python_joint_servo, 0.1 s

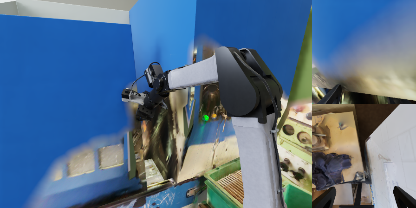R joints -13 76 99 -85 -5 -11, 271 -353 327, 48 -1 -88, 0 -100 2, 92. L joints 107 106 91 -24 -5 -56, -175 817 225, -32 71 -63, 37 70 61, 70. Camera -262 179 450, 23 93 -28, 97 -24 0
right.servo_j([-0.219, 1.322, 1.735, -1.480, -0.080, -0.198])
right.gripper.move(0.092)
left.servo_j([1.872, 1.853, 1.592, -0.415, -0.086, -0.984])
left.gripper.move(0.070)

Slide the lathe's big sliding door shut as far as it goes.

left.servo_j([1.830, 1.871, 1.592, -0.383, 0.012, -0.992])
